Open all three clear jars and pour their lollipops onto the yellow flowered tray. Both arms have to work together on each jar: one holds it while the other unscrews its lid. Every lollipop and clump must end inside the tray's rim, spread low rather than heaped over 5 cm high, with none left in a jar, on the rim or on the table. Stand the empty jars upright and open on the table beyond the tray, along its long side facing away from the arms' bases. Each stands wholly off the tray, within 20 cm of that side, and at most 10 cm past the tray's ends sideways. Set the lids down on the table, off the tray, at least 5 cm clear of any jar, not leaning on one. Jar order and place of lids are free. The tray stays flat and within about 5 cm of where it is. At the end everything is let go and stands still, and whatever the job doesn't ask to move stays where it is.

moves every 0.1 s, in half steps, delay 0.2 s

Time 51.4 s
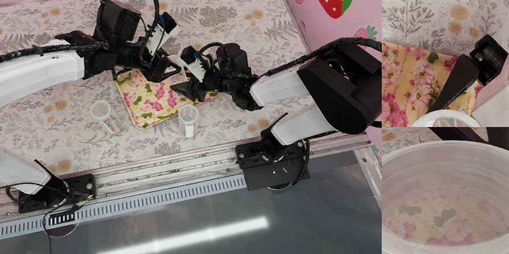C569 R485656346410534528532506595055 L486641348569566530554482417055

R503464527519514510490 L497446514511494496490
R503464527519512510490 L498450512511494496490
R502468523517510509490 L498456512509494496490
R501472518513508506490 L496462509509496496490
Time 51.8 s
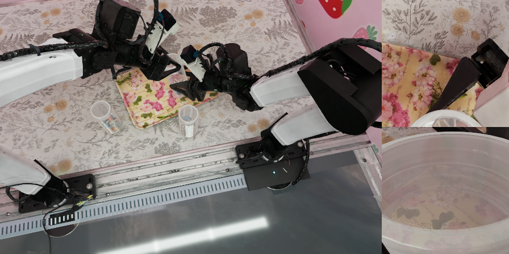C569 R485655347411533530534505594055 L486639349568566532555483418055

R499476514511506506490 L496468509507496497490
R496476509509502506490 L497470508507496497490
R495482505507500505490 L497476506506496499490
R496490499 L499484504
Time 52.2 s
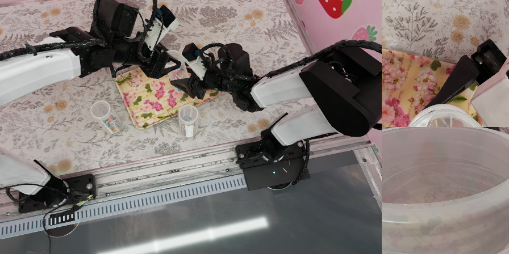C569 R485653349412531536538501592055 L486636350569564534555483418055

R496496497 L499492504
L501496504
R499502496
R499502496
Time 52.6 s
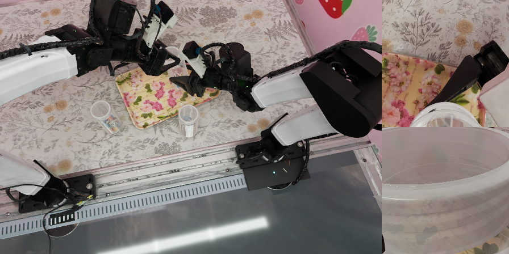C569 R485651350412528538539499592055 L485634350568564536557485419055

hold
hold
R500504498
R500504498
R498504498
R498504498
R498504498
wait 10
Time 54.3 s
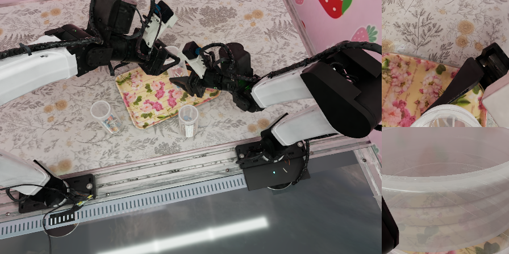C569 R485651350411528537539499592055 L485634350568564536557485419055

L497494495498504500490
L492490490496508501490
R504512501499500496490 L455480500498514502490
R508522501496502491490 L421470510500520500490
R533544508500510465490 L383486515508530501490
R558560515505518442490 L373502505514540503490
R591548533522528415490 L379532484513552505490
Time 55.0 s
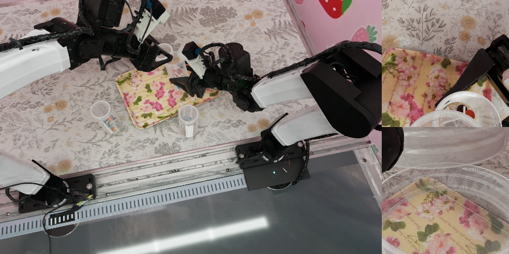C569 R485652349412530537538500592055 L477633353569564534555484418055

R616540546532536394490 L384560466511558506490
R622526553540542385490 L387582449508560510490
R624522554540546383490 L393596442504560509490
R623518549540550385490 L402604423502558511490
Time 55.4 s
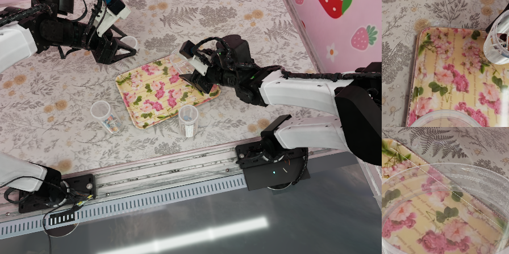C569 R494652355431550552546474585055 L455635358571564530543494410055

R619506550543552390490 L409604410502558511490
R608500544544552392490 L418600395502556509490
R600494541546554393490 L425596390505554505490
R587492534546550395490 L438594395500544500490
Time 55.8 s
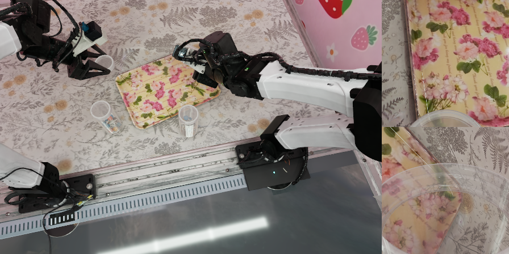C569 R506653362471562573537437568055 L436650353570570517523501403055

R578488531546546397490 L447590403494534499490
R556496527532528404490 L468584429492522497490
R537504521519512410490 L485580448491514496490
R521500518505496418490 L499566459489510494490
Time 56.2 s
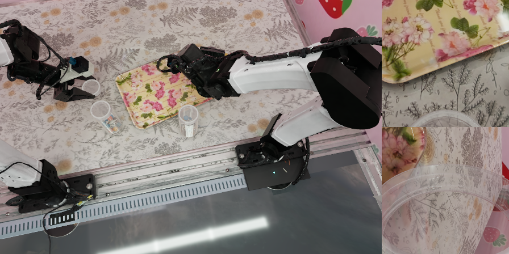C569 R513655366513551585510414550055 L424664342569572508506505400055

R511496516496486422490 L505552462487506494490
R507494516489480425490 L504530466487502494490
R501498514487478426490 L503516470487502495490
R499502514485478426490 L506508469487502495522
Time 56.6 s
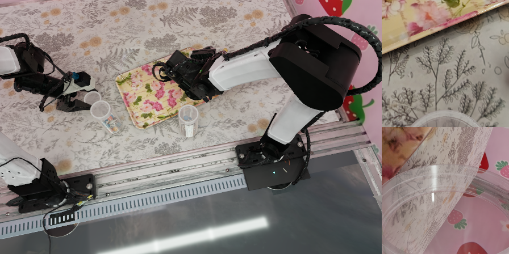C569 R514657369527543586477416549055 L422674338569572504502504400055

R497502514485480426490 L506506467483502495522
R496496511483480426490 L507490461479500492516
R496490509483478426490 L508472455477500492500
R497486504482478423490 L510438447475500491510
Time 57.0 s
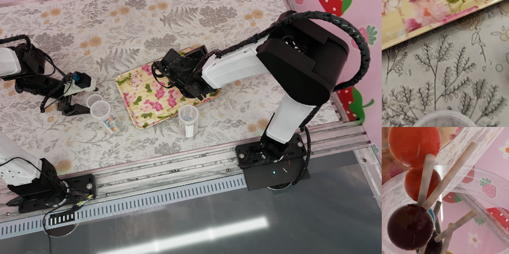C569 R511657371528542586448431550055 L422675338569572504502504400075

R500488500480478421490 L510406445477498492510
R500486498482480421490 L511380429481492492506
R503484496484480422490 L513372407479488492500
R507472493494486424490 L515374385475486491500
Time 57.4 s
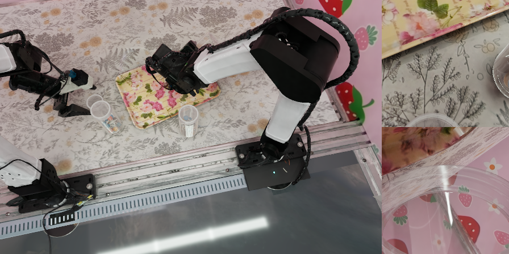C569 R506655373528542587426452547055 L423667336569572502502501400085

R506462491505490428490 L517380375473484491500
R506452487515494432490 L516404393477486490500
R507448483520496435490 L511424419483488491500
R509458485518498446490 L510456445483492491500
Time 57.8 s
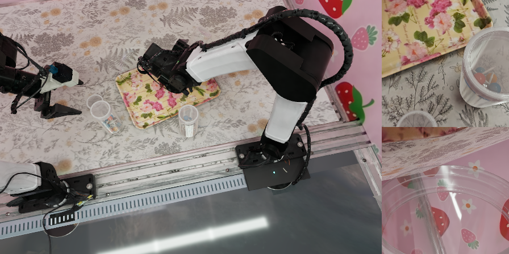C569 R502650373529536589412473539055 L423647326568573510508506400085

R508470487514500458490 L511476461481494490500
R512482492510502467490 L512488470481496490500
R515488495509504475490 L511490474483496491500
R516494499506504479490 L509490473485498491500
